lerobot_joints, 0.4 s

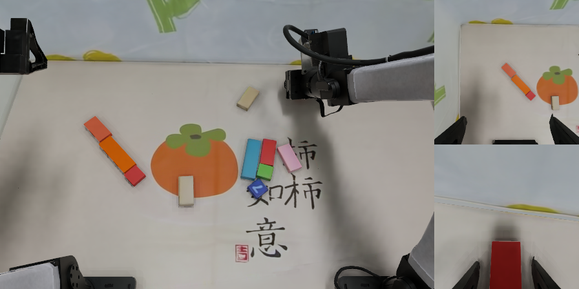R joints 15 118 64 3 6 6, 477 -168 16, 64 7 -77, 12 -99 0, 56. L joints 12 78 98 -85 8 12, 275 319 310, 43 -3 -90, -2 -100 2, 92. Camera -3 45 619, 45 -1 -89, 0 -100 2
{"right_j1.pos": 15.1, "right_j2.pos": 117.9, "right_j3.pos": 63.7, "right_j4.pos": 3.4, "right_j5.pos": 5.9, "right_j6.pos": 6.4, "right_grip.pos": 61, "left_j1.pos": 12.1, "left_j2.pos": 78.4, "left_j3.pos": 98.1, "left_j4.pos": -85.4, "left_j5.pos": 7.5, "left_j6.pos": 11.8, "left_grip.pos": 100}

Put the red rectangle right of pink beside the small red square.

{"right_j1.pos": 15.2, "right_j2.pos": 118.2, "right_j3.pos": 63.4, "right_j4.pos": 4.1, "right_j5.pos": 5.9, "right_j6.pos": 6.4, "right_grip.pos": 48, "left_j1.pos": 12.1, "left_j2.pos": 78.4, "left_j3.pos": 98.1, "left_j4.pos": -85.4, "left_j5.pos": 7.5, "left_j6.pos": 11.8, "left_grip.pos": 100}
